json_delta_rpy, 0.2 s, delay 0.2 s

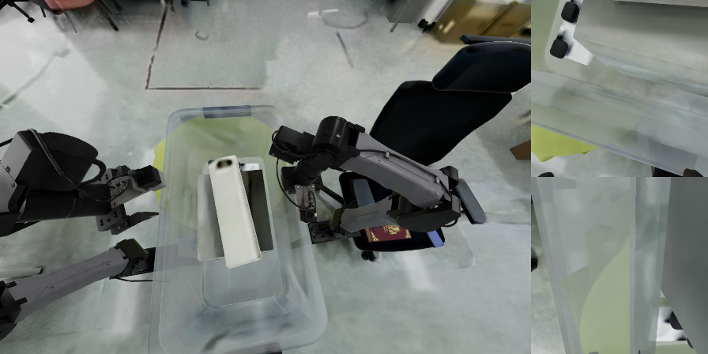R 111 -157 959, -1 7 -100, 4 100 7, 24. L 103 207 1044, 24 -44 -87, -96 -26 -13, 74. Camera -66 -1 1473, 40 -14 -90, -16 -98 8

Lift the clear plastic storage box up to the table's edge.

{"right": {"grip": 0.00}, "left": {"position": {"x": -5.5, "y": -1.1, "z": -3.1}, "rotation": {"roll": -3.2, "pitch": 10.6, "yaw": 18.9}}}
